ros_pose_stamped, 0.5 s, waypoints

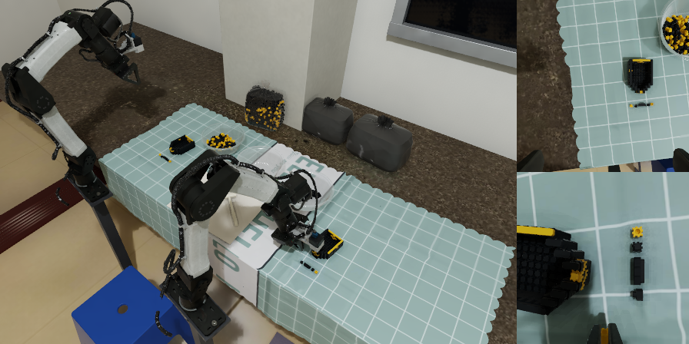R 323 -405 37, 19 -41 -89, -98 -7 -18, 5. L 274 356 310, 46 -1 -89, 2 -100 2, 94. Camera -197 -759 921, 51 52 -69, 71 -70 0
right_pose: {position: {x: 0.3229, y: -0.4051, z: 0.0370}, orientation: {x: 0.700, y: -0.675, z: 0.218, w: 0.083}}
right_gripper: {position: 0.0055}
left_pose: {position: {x: 0.2744, y: 0.3559, z: 0.3100}, orientation: {x: 0.972, y: 0.011, z: 0.235, w: 0.009}}
left_gripper: {position: 0.0940}

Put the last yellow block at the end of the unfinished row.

right_pose: {position: {x: 0.3175, y: -0.4108, z: 0.0390}, orientation: {x: 0.696, y: -0.677, z: 0.217, w: 0.101}}
right_gripper: {position: 0.0008}
left_pose: {position: {x: 0.2743, y: 0.3559, z: 0.3101}, orientation: {x: 0.972, y: 0.010, z: 0.235, w: 0.009}}
